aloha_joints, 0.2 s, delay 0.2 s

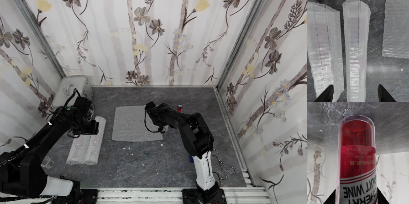R joints 33 118 85 -56 57 -92, 399 -212 103, 45 -71 -54, 83 55 -2, 49. L joints -8 81 66 -62 -1 -10, 284 268 134, 21 0 -98, 1 -100 0, 68. Camera -125 -56 883, 63 -1 -77, 0 -100 1
[-0.146, 1.421, 1.144, -1.079, -0.012, -0.180, 0.72, 0.569, 2.066, 1.489, -0.984, 1.000, -1.600, 0.52]

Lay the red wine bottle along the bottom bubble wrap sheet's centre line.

[-0.146, 1.421, 1.144, -1.079, -0.012, -0.180, 0.71, 0.570, 1.981, 1.691, -1.178, 1.027, -1.501, 0.38]
